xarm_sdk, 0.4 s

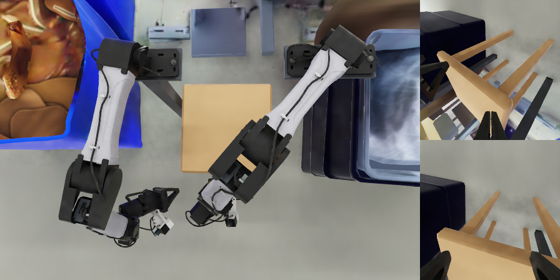R -319 -10 -269, 3 -27 -96, -7 96 -27, 91. L -339 190 -264, 28 -65 -71, 2 74 -67, 2. Camera -248 -2 711, 8 8 -99, 1 -100 -8
right.set_servo_cartesian([-319.0, -9.9, -269.1, -164.5, 0.6, -175.4])
right.set_gripper_position(841)
left.set_servo_cartesian([-339.2, 190.3, -264.5, -136.6, 12.8, -169.6])
left.set_gripper_position(22)

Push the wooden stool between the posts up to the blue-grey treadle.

right.set_servo_cartesian([-324.6, -8.9, -291.8, -164.6, 0.3, -175.7])
right.set_gripper_position(847)
left.set_servo_cartesian([-338.3, 186.8, -281.9, -136.9, 12.6, -169.7])
left.set_gripper_position(19)
